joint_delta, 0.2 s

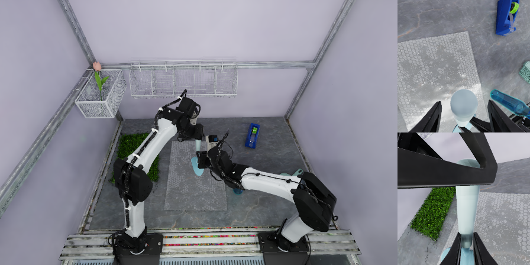R joints 51 94 58 11 15 36, 339 44 188, 75 52 -42, 33 -83 -44, 17. L joints -28 113 117 -67 12 -19, 400 51 237, 30 -40 -87, -26 -91 33, 57. Camera -120 53 894, 64 -1 -77, -2 -100 0

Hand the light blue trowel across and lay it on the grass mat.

R500500500500500500483 L495508488519496496499
